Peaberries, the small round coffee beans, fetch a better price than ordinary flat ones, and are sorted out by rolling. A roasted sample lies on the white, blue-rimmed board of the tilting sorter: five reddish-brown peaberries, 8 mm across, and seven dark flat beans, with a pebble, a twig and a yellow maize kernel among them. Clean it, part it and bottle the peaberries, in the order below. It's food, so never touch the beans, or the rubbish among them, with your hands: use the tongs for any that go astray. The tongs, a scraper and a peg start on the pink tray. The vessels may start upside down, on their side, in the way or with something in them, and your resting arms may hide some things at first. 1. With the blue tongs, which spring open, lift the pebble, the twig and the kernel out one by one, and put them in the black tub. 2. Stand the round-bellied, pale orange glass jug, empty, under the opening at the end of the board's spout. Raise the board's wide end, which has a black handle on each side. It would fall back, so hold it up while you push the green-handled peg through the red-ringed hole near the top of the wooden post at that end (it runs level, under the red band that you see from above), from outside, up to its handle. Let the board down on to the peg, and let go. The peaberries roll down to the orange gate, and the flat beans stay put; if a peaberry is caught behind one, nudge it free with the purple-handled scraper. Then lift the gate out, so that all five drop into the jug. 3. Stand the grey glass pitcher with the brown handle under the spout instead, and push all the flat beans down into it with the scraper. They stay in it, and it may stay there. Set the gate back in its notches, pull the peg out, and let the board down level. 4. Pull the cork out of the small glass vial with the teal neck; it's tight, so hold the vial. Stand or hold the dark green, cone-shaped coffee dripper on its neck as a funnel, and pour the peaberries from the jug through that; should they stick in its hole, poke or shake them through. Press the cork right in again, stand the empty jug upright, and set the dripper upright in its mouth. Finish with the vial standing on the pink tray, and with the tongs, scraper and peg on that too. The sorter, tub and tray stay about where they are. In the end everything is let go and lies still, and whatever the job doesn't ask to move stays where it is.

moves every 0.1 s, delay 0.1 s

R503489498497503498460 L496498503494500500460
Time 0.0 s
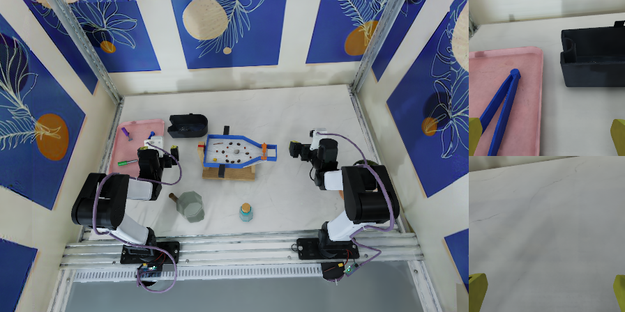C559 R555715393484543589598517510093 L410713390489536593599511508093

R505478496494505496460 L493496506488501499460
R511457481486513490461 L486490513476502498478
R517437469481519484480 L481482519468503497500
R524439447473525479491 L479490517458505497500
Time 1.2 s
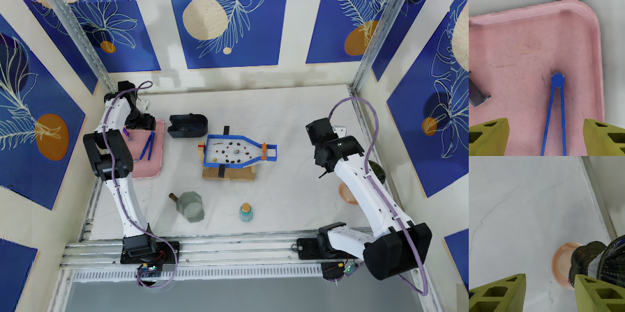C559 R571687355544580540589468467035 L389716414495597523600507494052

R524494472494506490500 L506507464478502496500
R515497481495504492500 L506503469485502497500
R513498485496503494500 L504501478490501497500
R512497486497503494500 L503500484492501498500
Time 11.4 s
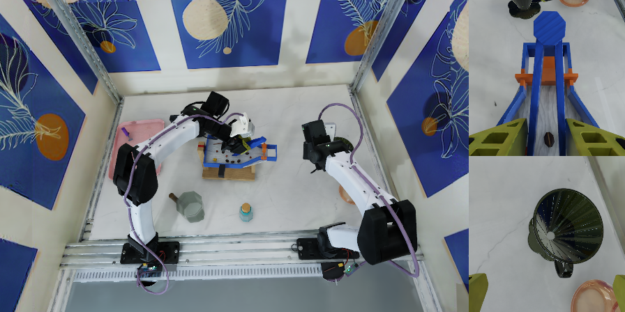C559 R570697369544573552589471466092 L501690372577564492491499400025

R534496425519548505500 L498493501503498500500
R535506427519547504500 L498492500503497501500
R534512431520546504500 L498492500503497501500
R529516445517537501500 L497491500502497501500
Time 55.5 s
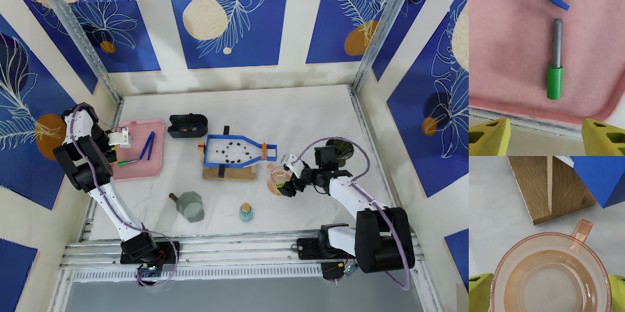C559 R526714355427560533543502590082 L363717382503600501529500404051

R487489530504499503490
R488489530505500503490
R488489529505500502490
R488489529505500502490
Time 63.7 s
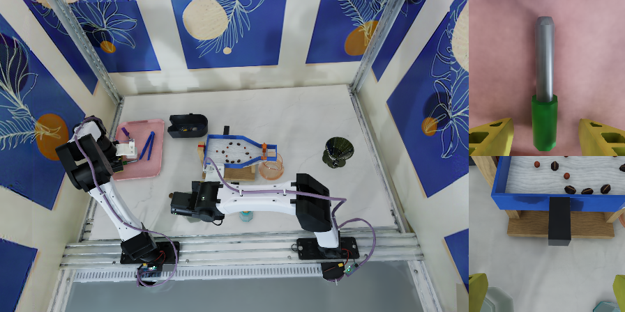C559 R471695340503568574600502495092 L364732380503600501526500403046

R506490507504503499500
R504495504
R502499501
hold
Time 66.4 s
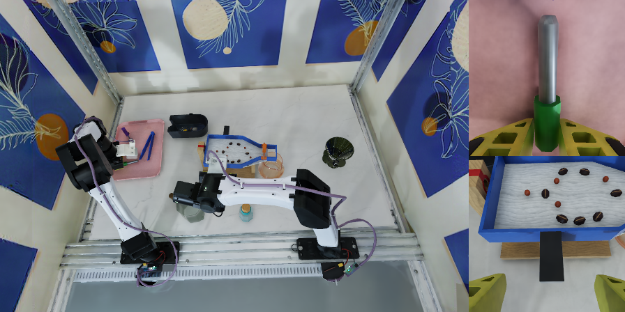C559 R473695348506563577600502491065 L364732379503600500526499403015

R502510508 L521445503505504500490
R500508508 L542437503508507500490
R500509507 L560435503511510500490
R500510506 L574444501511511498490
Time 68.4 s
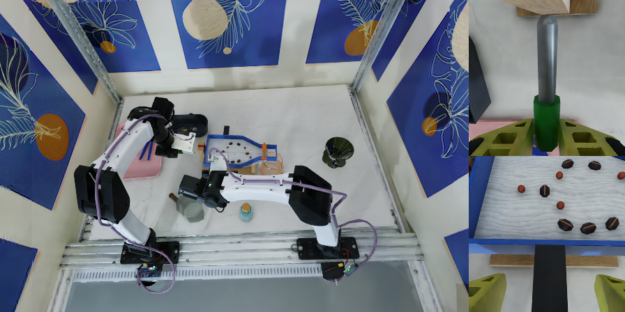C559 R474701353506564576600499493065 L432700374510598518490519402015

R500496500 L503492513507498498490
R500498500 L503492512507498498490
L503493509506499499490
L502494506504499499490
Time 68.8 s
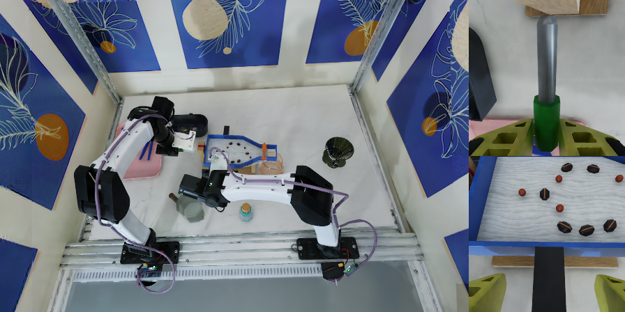C559 R474700353505564576600500493065 L432699376510597522492523403015

L501496503
hold
hold
hold
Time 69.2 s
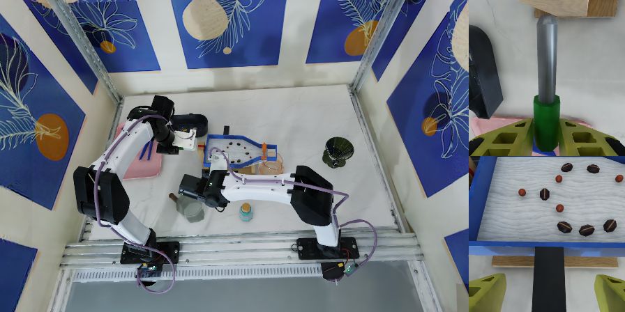C559 R474700353505564576600500493065 L433698377511596525493526404015

R500500500501500500460 L502499500
R500500500501500500460 L504499500
R500500500501500500466 L505499500
R501500501501500500484 L506499501
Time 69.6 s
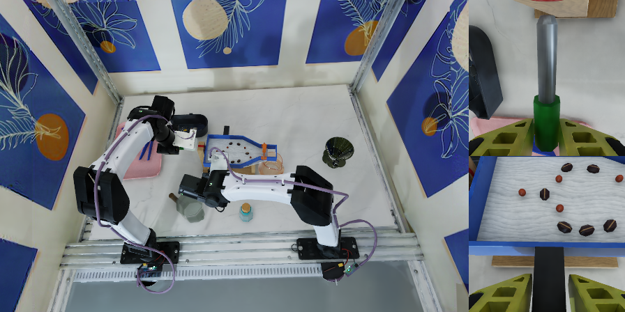C559 R474700353505564576600500493023 L433698377511596525493526404016

R501500501501500500490 L504499501
R502500501501500500490 L502499501
R502498500501500501490 L501499502
R502497500501500503490 L501498502
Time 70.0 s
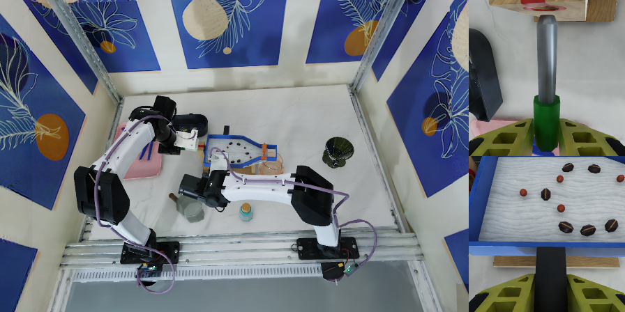C559 R474700353504564577600502493020 L434698376511596525493526404016

R502495500501500505490 L501498502
R503494500501500506490 L501499502
R502494500501500507490 L501499501
R501494500500500507490
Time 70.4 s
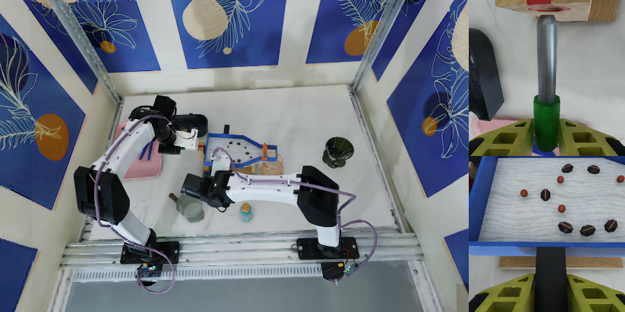C559 R474698353500563577599508493020 L434698377511596525493526404016

R501494500500500507490
R502494500500500507490
R502494500500500507490
R503494500500500507490
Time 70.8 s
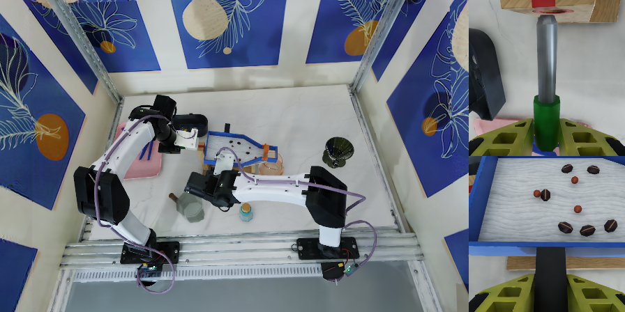C559 R475696353495563578599515493020 L435697377511596526493527404016

R502494500500500506490
R502495500500500506490
R502497500500500503490
R501498500
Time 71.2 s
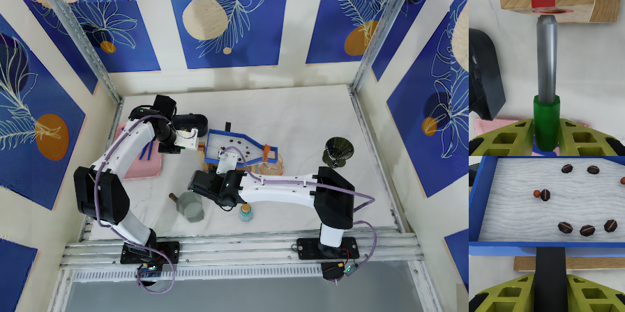C559 R476695353491562578597522494020 L435697377511596526493527404016

hold
hold
hold
hold
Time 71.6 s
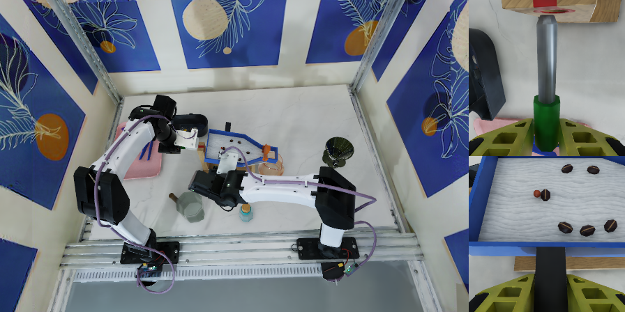C559 R476695353491562578597522494020 L435697377511596526493527404016

hold
hold
hold
hold
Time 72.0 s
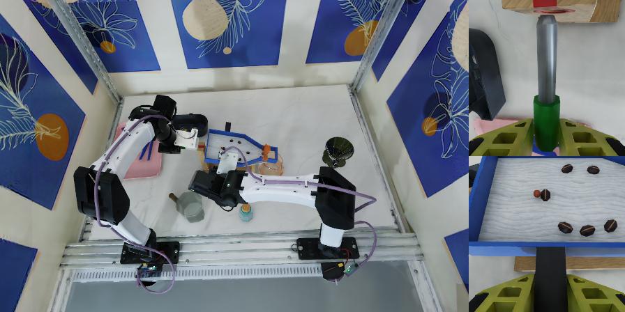C559 R476695353491562578597522494020 L435697377511596526493527404016

hold
hold
hold
hold
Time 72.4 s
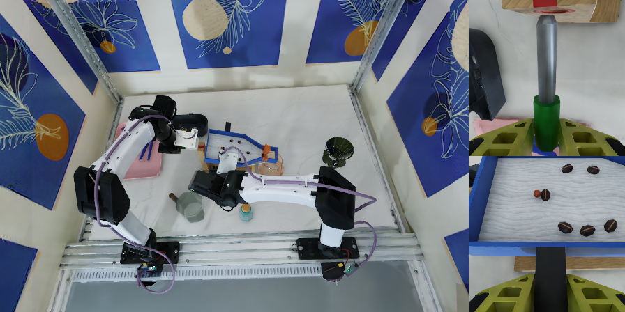C559 R476695353491562578597522494020 L435697377511596526493526404016

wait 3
L500502499
L499504498
L499504498
L499504497
L499504497
L499504497
L501504497
L503504497
L505504497
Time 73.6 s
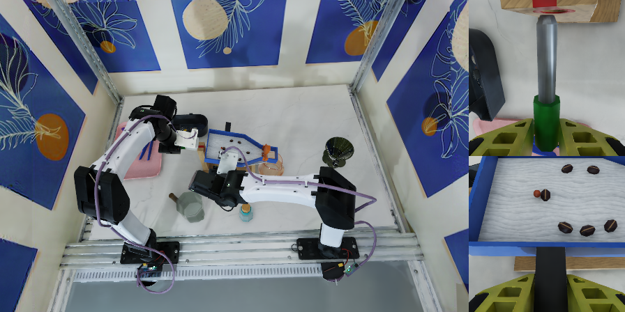C559 R476694353491562578597522494020 L435697377511596525493526404016

L506504497
L508504497
L511504497
L511504497
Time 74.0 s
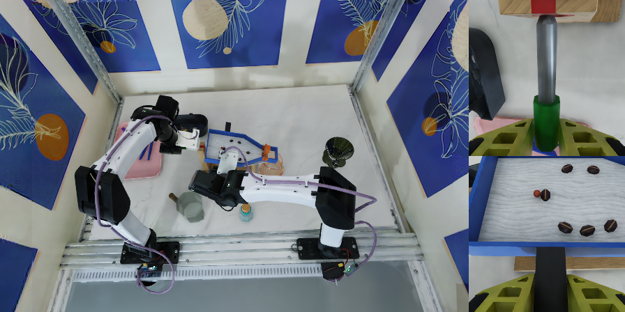C559 R476694353491562578597522494020 L435697377508596526493527404016

L514504497
L517504496499501497490
L519504496498501496490
L521504496498502495490
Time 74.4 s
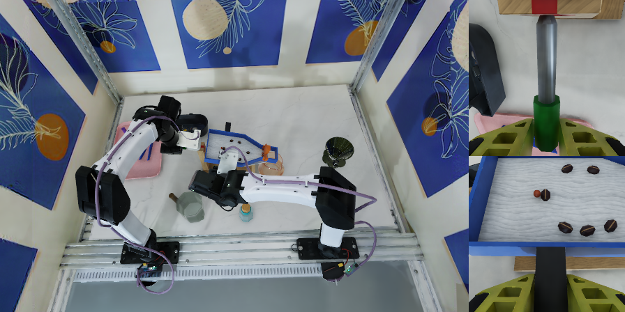C559 R476694353491562578597522494020 L435697377505596527494527404016

L524504496498503494490
L526504497498504493490
L529504497498504493490
L527502499499503493490
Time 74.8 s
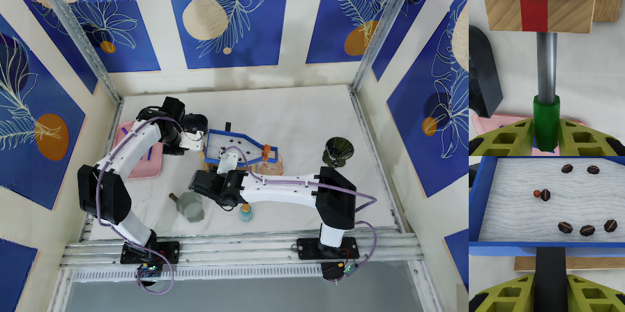C559 R476694353491562578597522494020 L438698376504596526494526404016

L518500499499501494490
L516500499499501495490
L516500499499501496490
L516499499499502496490
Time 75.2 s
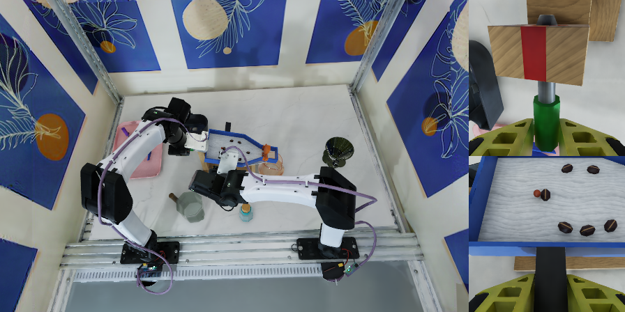C559 R476694353491562578597522494020 L442699376507596526494526404016

L515499499499502496490
L514499499499501497490
L512499499499501497490
L510499500499501497490
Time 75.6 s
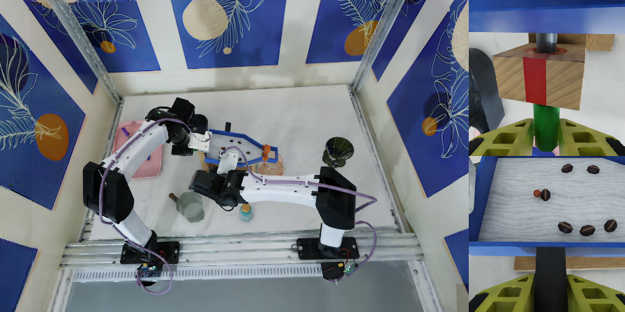C559 R476694353491562578597522494020 L445699376508596526493526404016

L506499500
L505499500
L505499500
L505499499
L504499499
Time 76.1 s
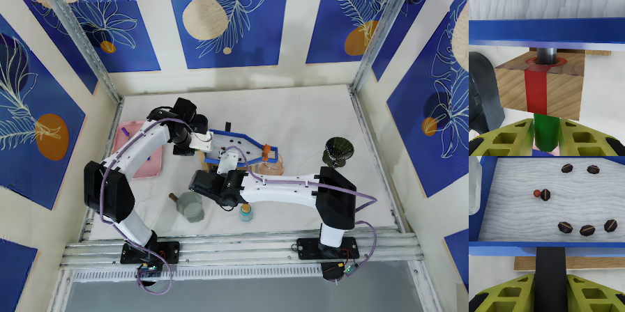C559 R476694353491562578597522494020 L446699376508596525493526404016

L503499500
L502499500
L502499500
L502499500
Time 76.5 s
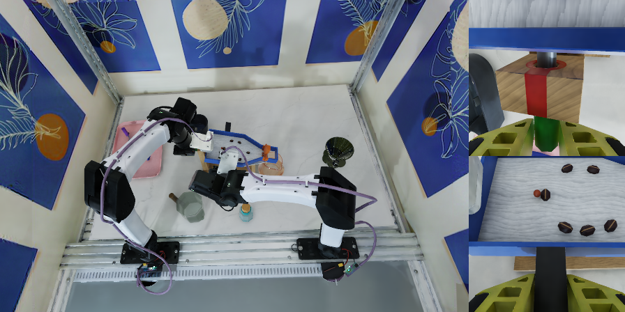C559 R476694353491562578597522494020 L447699376509596525493525404016

L502499500
L502499500
L502499500
L502499500
L502499500
L502499500
L502499500
L502499500
L502499500
L502499500
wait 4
R499501500500500499490 L502499500501500499530
R499503500500500497490 L501499500501500499530
R498504500500500495490 L499500501501500501520
R498506500500500494490 L493501503502499504500
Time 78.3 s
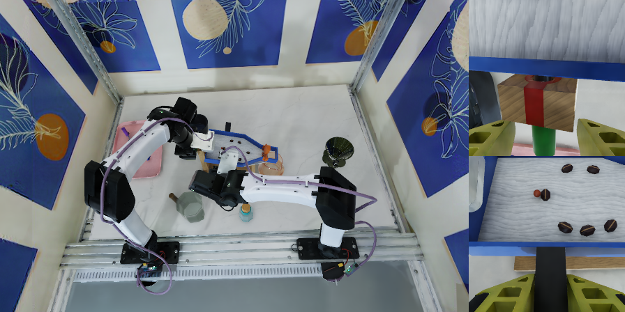C559 R476694353491562578597522494020 L449699375514596523493524403044

R497506500500500494490 L490491501502498504500
R497505501500500495490 L490482498502498504500
R498506500500500494490 L487468495502497504500
R498506500500499494490 L482460489501496504500
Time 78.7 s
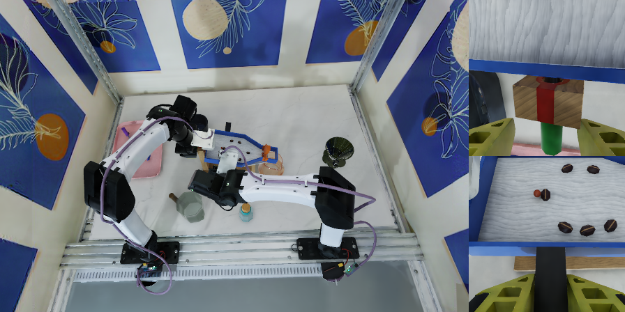C559 R476694353491563578597522493020 L450695376515595526493527404044

R498506501500499495490 L468463493504486500500
R498506500500499495490 L454470499508477496500
R498506500500499495490 L442477507511467492500
R499506500500499494490 L439486513513463488500
